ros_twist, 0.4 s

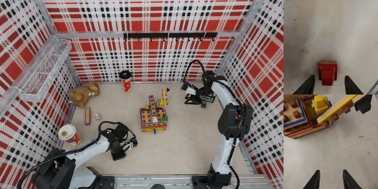R 440 -231 160, 15 55 -82, 96 -26 0, 39. L 153 180 33, 4 -15 -99, -95 -33 1, 49. Camera -122 57 899, 64 0 -77, -1 -100 -1

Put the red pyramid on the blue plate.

right_twist: {linear: {x: 0.000, y: 0.000, z: 0.000}, angular: {x: 0.00, y: 0.00, z: 0.00}}
right_gripper: {position: 0.038}
left_twist: {linear: {x: 0.000, y: 0.000, z: -0.023}, angular: {x: 0.00, y: 0.00, z: 0.00}}
left_gripper: {position: 0.049}
